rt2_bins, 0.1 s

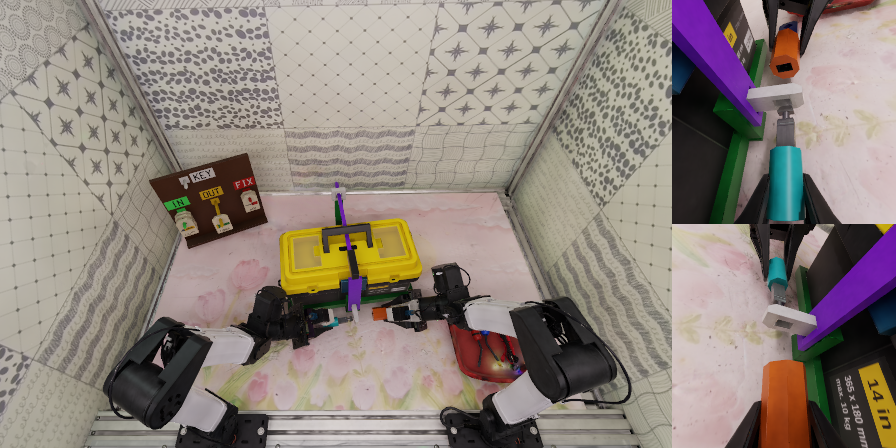R 259 -91 57, 13 85 -50, 90 11 42, 34. L 233 71 52, 28 -82 -50, -95 -18 -24, 23. Camera -107 29 895, 62 2 -78, 0 -100 -2

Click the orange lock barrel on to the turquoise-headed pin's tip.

0 128 128 128 128 128 128 255 128 128 128 128 128 128 255
